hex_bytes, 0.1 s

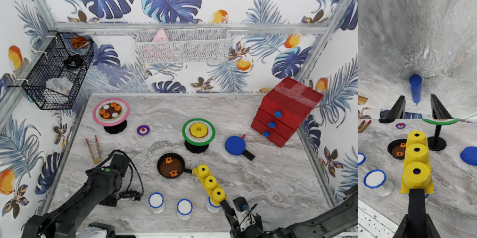R 175 741 192, -39 56 73, 88 0 47, 22. L -271 845 287, -32 94 13, -10 10 -99, 37. Camera 874, 0 78 62, 100 -1 0

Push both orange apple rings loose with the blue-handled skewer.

800800800800800800FFF7FC7F88267D27FD8089B3
